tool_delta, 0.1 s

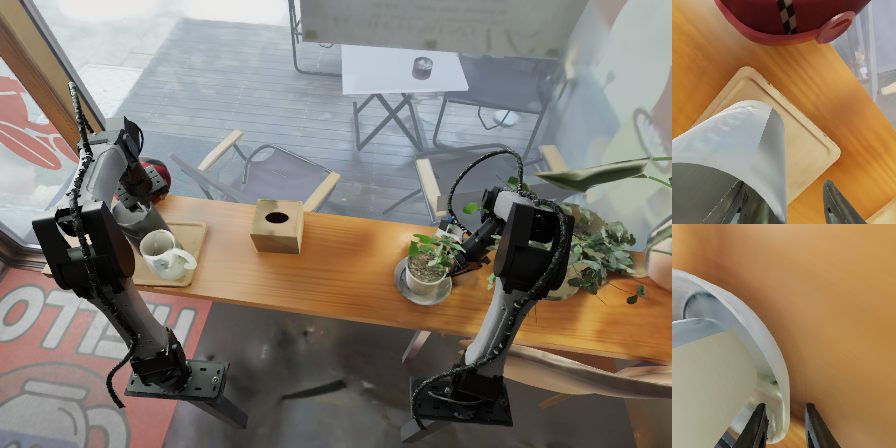R 299 866 447, -45 86 -23, 81 51 29, 27. L -449 744 575, -13 97 20, 76 -3 65, 53. Camera 888, 1 82 57, 100 -1 0

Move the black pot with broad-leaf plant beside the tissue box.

R510499502497504497499 L497500499499501500495
